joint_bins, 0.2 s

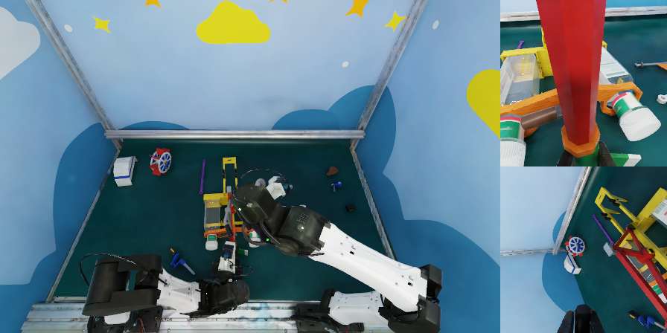R joints 62 71 78 -42 28 98, 246 -35 320, 76 40 -51, -37 -38 -85, 12. L joints -84 106 35 31 -68 -39, 192 -10 65, 95 -18 -24, -18 -98 0, 17. Camera -99 -61 871, 63 -1 -78, -1 -100 0

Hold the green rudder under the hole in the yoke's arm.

128 124 111 142 128 128 1 128 128 128 129 128 129 6
